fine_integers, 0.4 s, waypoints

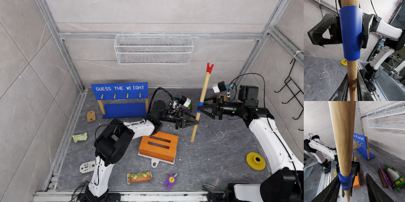R 324 -162 329, 31 93 -21, 88 -36 -30, 52. L 286 -147 259, -28 -96 10, -89 29 36, 16. Camera -121 65 891, 64 -1 -77, -1 -100 1
32433,-16241,32911,-17235,-8679,-11095,5166,28602,-14725,25949,11173,-10286,7456,1563

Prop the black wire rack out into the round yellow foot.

31060,-16169,32958,-16621,-8656,-10501,5224,28523,-14703,25935,11144,-10324,7426,0
